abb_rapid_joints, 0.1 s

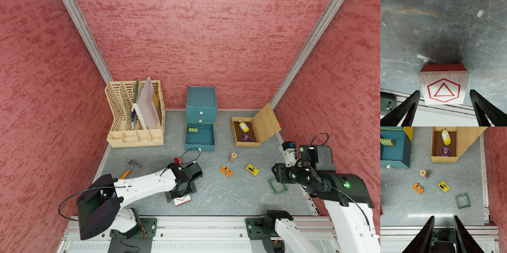R joints -3 47 65 -78 -2 -3, 178 -309 234, 50 0 -87, 1 -100 0, 34. L joints -58 87 53 -55 0 -77, 133 97 49, 0 -1 -100, 33 -94 1, 93. Camera -47 59 799, 63 -1 -78, 0 -100 1
T_ROB_R: MoveAbsJ [-2.8,47.4,65.5,-78.0,-2.2,-3.0], vmax, fine, tool0;
T_ROB_R: g_MoveTo 33.7;
T_ROB_L: MoveAbsJ [-57.6,87.3,53.2,-55.0,-0.1,-77.0], vmax, fine, tool0;
T_ROB_L: g_MoveTo 92.6;

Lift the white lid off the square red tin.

T_ROB_R: g_MoveTo 33.8;
T_ROB_L: MoveAbsJ [-57.2,87.6,52.3,-53.6,-0.2,-76.9], vmax, fine, tool0;
T_ROB_L: g_MoveTo 93.8;
